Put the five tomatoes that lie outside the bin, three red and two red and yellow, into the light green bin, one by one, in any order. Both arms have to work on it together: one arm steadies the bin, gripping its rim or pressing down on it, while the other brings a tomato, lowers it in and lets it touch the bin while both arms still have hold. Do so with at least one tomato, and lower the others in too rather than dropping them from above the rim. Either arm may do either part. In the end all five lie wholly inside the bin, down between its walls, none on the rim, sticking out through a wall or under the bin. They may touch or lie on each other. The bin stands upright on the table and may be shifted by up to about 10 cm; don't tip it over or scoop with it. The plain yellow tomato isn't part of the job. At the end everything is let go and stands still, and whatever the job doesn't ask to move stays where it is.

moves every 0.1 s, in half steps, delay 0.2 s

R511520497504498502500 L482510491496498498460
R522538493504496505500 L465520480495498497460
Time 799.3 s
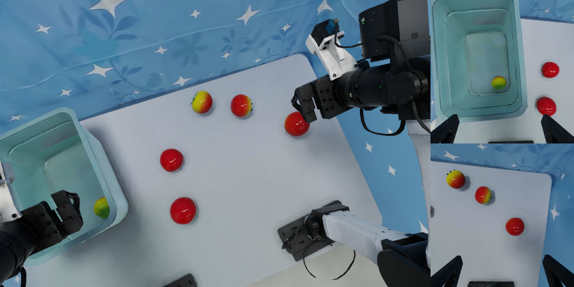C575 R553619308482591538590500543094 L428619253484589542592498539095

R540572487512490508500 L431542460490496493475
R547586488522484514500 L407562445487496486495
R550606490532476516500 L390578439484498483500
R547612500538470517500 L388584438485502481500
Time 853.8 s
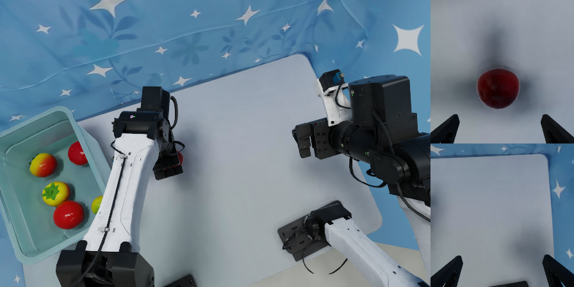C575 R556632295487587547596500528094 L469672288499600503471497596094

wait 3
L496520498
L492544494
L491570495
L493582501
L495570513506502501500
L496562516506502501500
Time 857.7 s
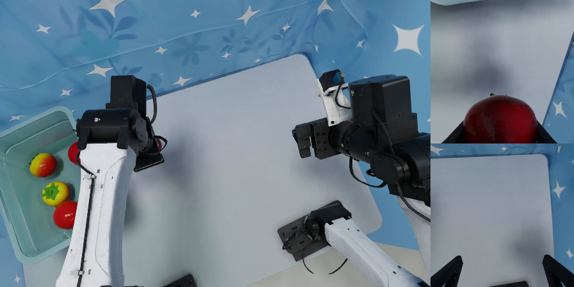C575 R556632295487587547596500528094 L455648288489598515462482591061

L361392429512468511490
L359444437504470506490
L364488446496472500490
L385550461486472493490
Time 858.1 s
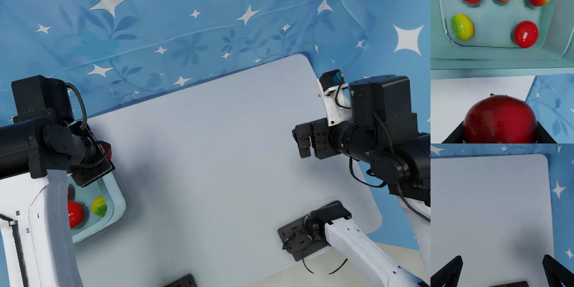C575 R556632295487587547596500528094 L430634277482597516443476579061

L400596480480472485490
L428634499480474483490
L448654509480474483490
L471654521488474489490
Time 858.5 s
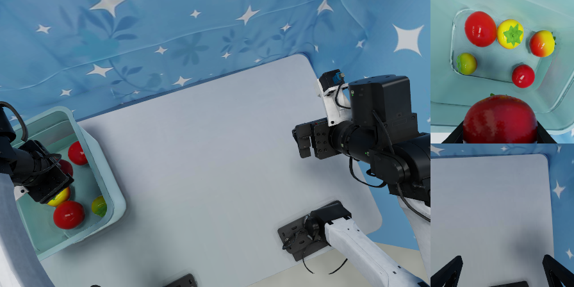C575 R556632295487587547596500528094 L412647270486599500429490569061

L484648530494474495490
L489626530502478501490
L487608534509482505490
L486576531512488508490
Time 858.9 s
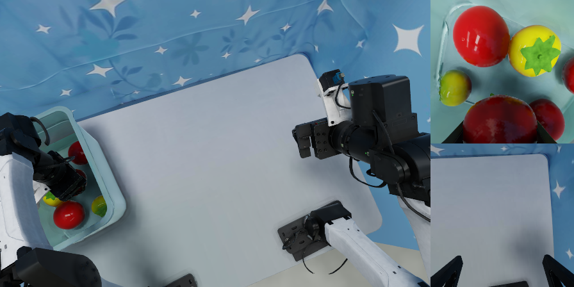C575 R556632295487587547596500528094 L409672269494599488423503563061

L487554529512492508490
L490536524511494505490
L496530516509494505490
L498520512505496503490
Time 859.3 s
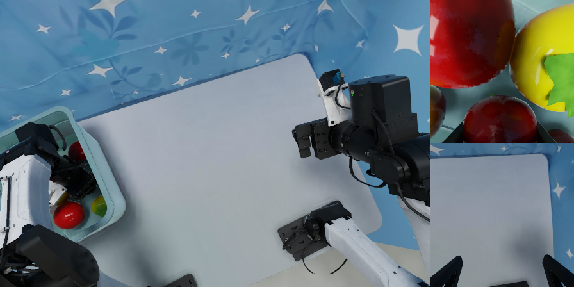C575 R556632295487587547596500528094 L408685271493599489420501560061

L500514509504496502490
L500514509
L500514509
L500514509
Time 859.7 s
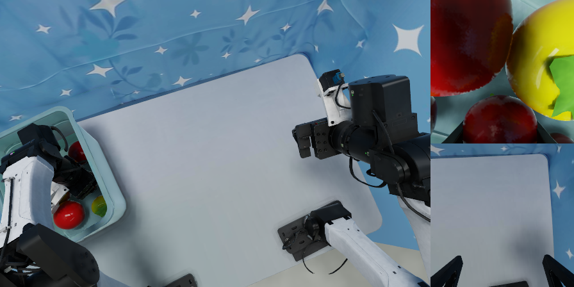C575 R556632295487587547596500528094 L408687271492599490420499560061

L500514509
L502514510
L500514509
L499498506505496503490
L497484505507496504490
L497488505505496503514
L499494506504496502512
L497468510505496503511
L497438514505496503500
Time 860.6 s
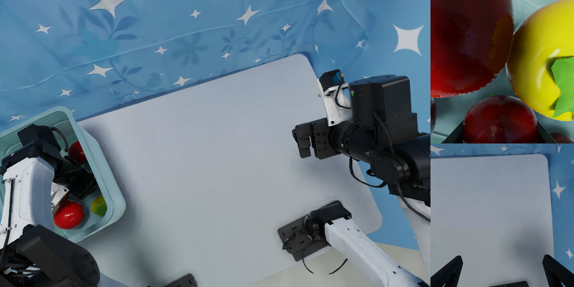C575 R556632295487587547596500528094 L408687271491599491420498560067

L497406514505496503500
L496378516507496504500
L504354493507494504500
L513336471508494502500
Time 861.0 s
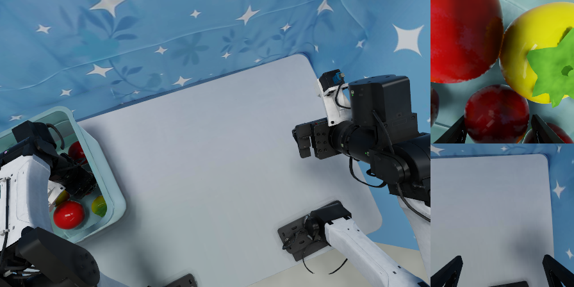C575 R556632295487587547596500528094 L407682273491599492420497560072

L528326438511490501500
L536324417513486500500
L551340396518482500500
L560354387520480501500
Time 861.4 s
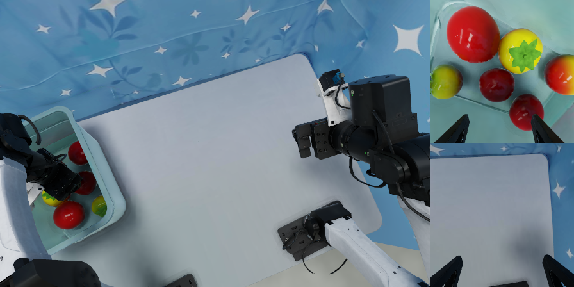C575 R556632295487587547596500528094 L407661269489599496419493558072

L569382374521478502523
L576406366522476500523
L574438374521476499512
L568458391520478501500
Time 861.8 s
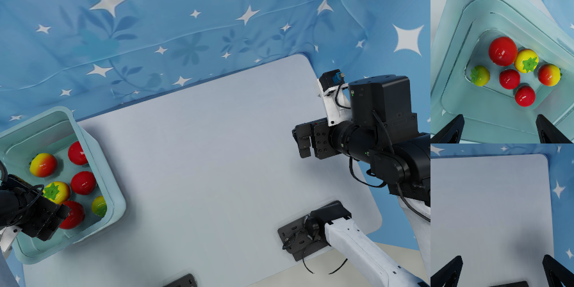C575 R556632295487587547596500528094 L414640251485599506414484549089

L552476425514484498500
L537486449511488497500
L520490479508494497500
L513494493505496498500
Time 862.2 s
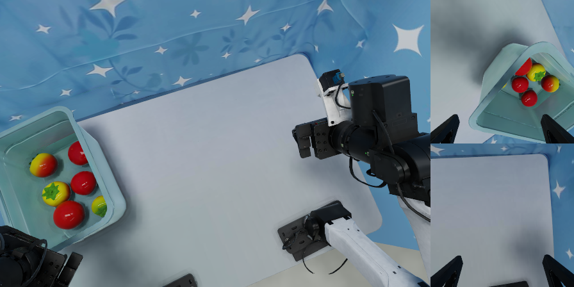C575 R556632295487587547596500528094 L423634232483598512409480537094

L511490501507498499500
L510488503506500501500
L508486502506500501500
L508486502506498501500
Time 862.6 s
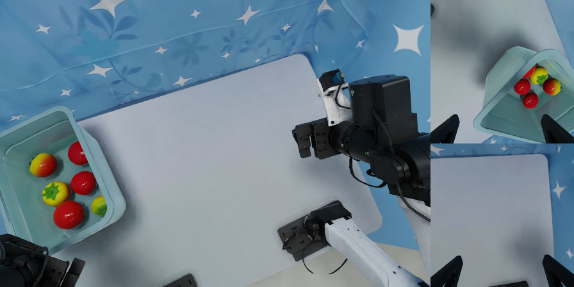C575 R556632295487587547596500528094 L424635231484598511409481536094

L508488502506498501500
L504488502
L502492501
L499494502
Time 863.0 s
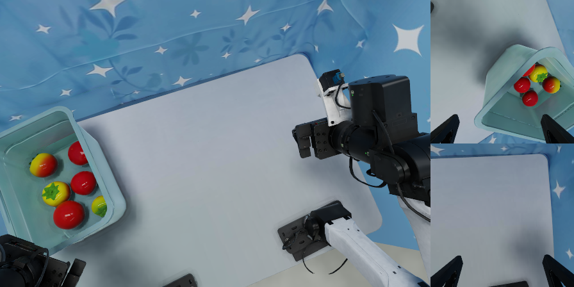C575 R556632295487587547596500528094 L425634231484598513409480536094

L498494504
L499496502
hold
hold
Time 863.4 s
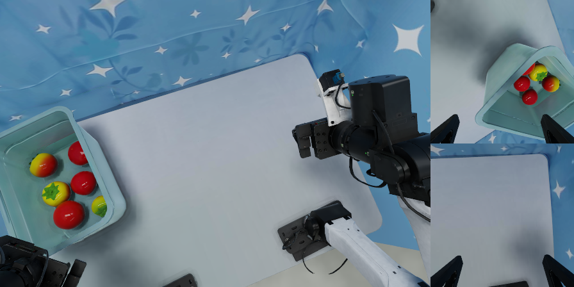C575 R556632295487587547596500528094 L425633231484598514408480535094

hold
hold
hold
hold
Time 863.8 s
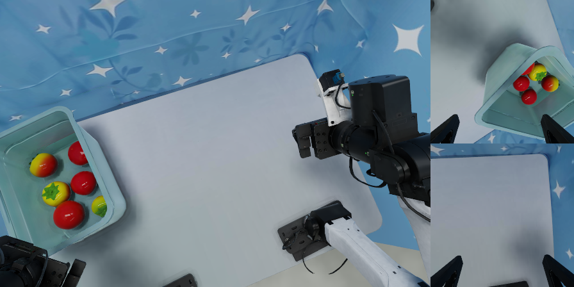C575 R556632295487587547596500528094 L425633231484598514408480535094

hold
hold
hold
hold
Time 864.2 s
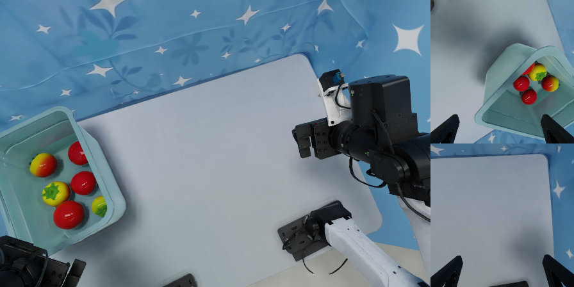C575 R556632295487587547596500528094 L425633231484598514408480535094

hold
hold
hold
hold
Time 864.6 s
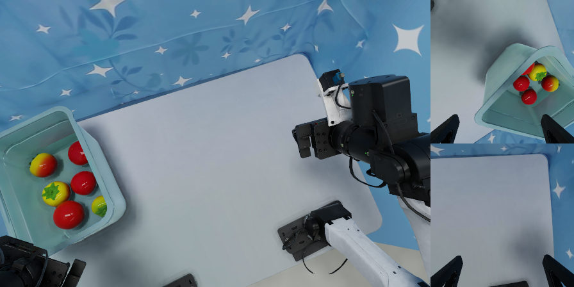C575 R556632295487587547596500528094 L425633231484598514408480535094

done
